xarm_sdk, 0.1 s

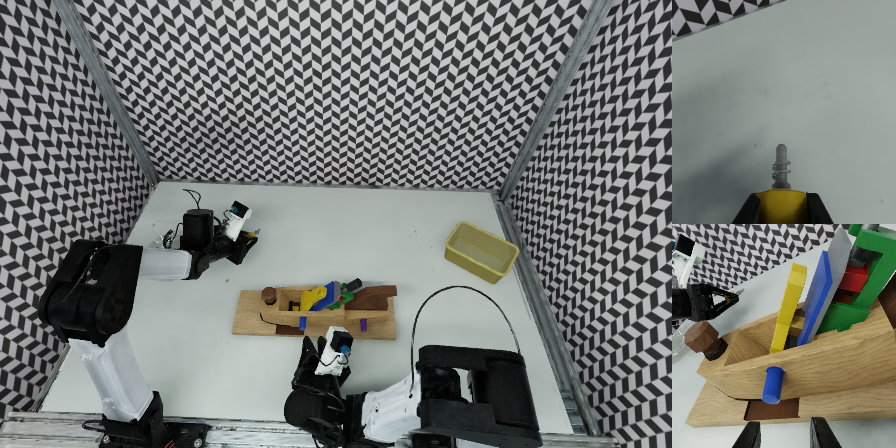R 180 0 87, 93 27 -24, 13 -88 -47, 29. L 472 199 61, 72 -42 -56, -52 -85 -2, 25. Camera -110 -51 817, 65 2 -76, 4 -100 1
right.set_servo_cartesian([180.4, 0.5, 87.3, -117.2, -58.5, -50.2])
right.set_gripper_position(258)
left.set_servo_cartesian([471.9, 198.8, 60.7, -178.0, -56.1, -32.9])
left.set_gripper_position(226)

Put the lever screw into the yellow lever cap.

right.set_servo_cartesian([180.5, 0.3, 87.1, -117.2, -58.5, -50.2])
right.set_gripper_position(267)
left.set_servo_cartesian([457.5, 175.7, 68.1, -175.1, -49.1, -41.4])
left.set_gripper_position(0)
